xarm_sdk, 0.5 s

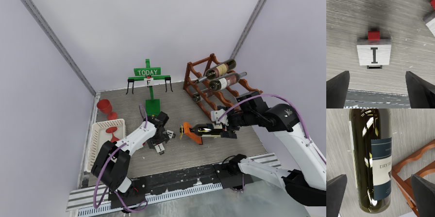R 186 -210 263, 32 47 -82, 95 -18 26, 87. L 206 98 61, 8 -1 -100, 27 -96 3, 74. Camera -27 107 824, 53 -8 -84, -17 -99 -1
right.set_servo_cartesian([186.3, -210.1, 263.1, 162.2, -30.0, 88.4])
right.set_gripper_position(839)
left.set_servo_cartesian([205.7, 97.6, 61.1, 178.1, -4.2, 15.8])
left.set_gripper_position(712)

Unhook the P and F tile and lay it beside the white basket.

right.set_gripper_position(848)
left.set_servo_cartesian([260.0, 111.9, 137.8, 173.2, -27.8, 11.2])
left.set_gripper_position(714)
